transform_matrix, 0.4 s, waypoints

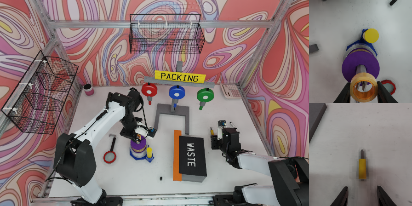R 312 -275 42, 75 0 -66, 0 -100 0, 41. L 260 141 157, -9 -20 -98, -92 38 1, 37. Camera -114 67 872, 63 -1 -78, -2 -100 0
right matrix: 0.662 0.002 0.750 0.312 0.004 -1.000 0.000 -0.275 0.750 0.003 -0.662 0.042; gripper: 0.041
left matrix: -0.374 -0.923 -0.089 0.260 -0.902 0.384 -0.199 0.141 0.218 0.006 -0.976 0.157; gripper: 0.037

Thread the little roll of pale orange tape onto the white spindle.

right matrix: 0.660 0.002 0.751 0.312 0.004 -1.000 0.000 -0.275 0.751 0.003 -0.660 0.042; gripper: 0.042
left matrix: -0.385 -0.920 -0.077 0.260 -0.897 0.392 -0.205 0.140 0.219 -0.009 -0.976 0.149; gripper: 0.000
